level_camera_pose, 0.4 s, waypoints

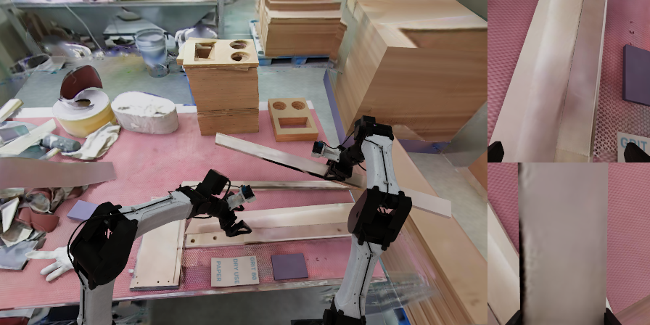R 316 692 559, -33 92 23, 35 -11 93, 56. L 23 770 408, 73 69 4, 24 -20 -95, 95. Camera 858, 2 76 65, 100 -3 0
R579673390467592523535489593056 L506692352573569504524480405095

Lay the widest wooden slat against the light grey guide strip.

R579672390467591524535488593014 L490687356567572519536491407094
